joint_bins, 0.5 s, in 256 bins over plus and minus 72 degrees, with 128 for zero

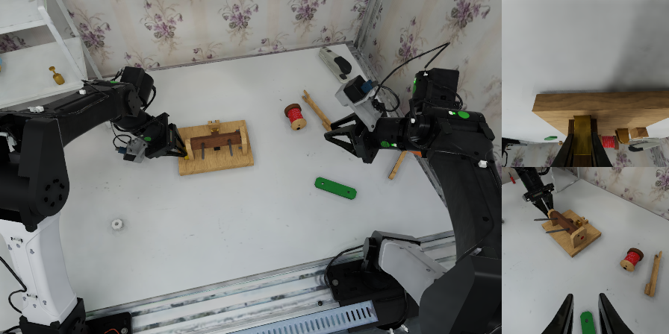R joints -21 55 46 -49 -51 -50, 247 -258 207, 60 60 -53, 70 -71 0, 26. L joints -22 123 92 -48 29 -111, 382 63 50, -2 -51 -86, 100 -6 2, 16. Camera -115 -8 712, 52 -12 -84, -21 -98 0

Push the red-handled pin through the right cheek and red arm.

128 128 128 128 128 128 67 128 128 128 128 128 128 75
